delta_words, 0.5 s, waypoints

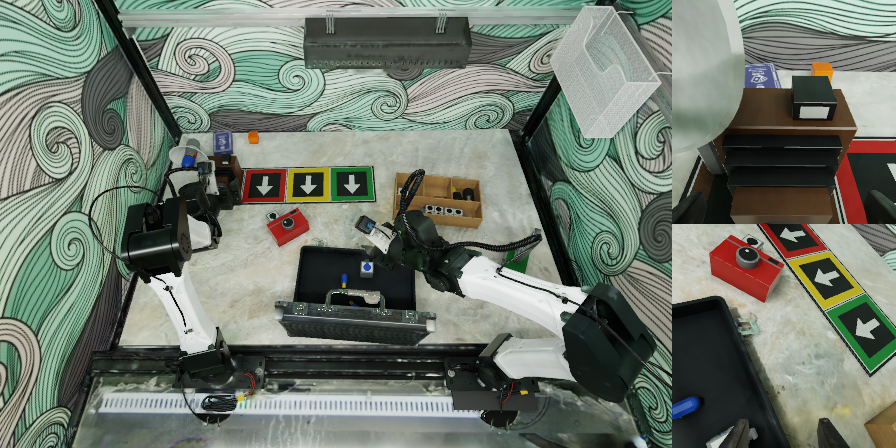R 70 752 413, -57 59 56, 51 -28 81, 37. L -348 828 645, -1 31 95, 100 0 1, 90. Camera 888, -1 85 52, 100 2 0

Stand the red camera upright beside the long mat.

R right 0 tipaway 0 open 1 L right 25 up 26 near 68 tipnear 15 ccw 1 tipright 9 open 1
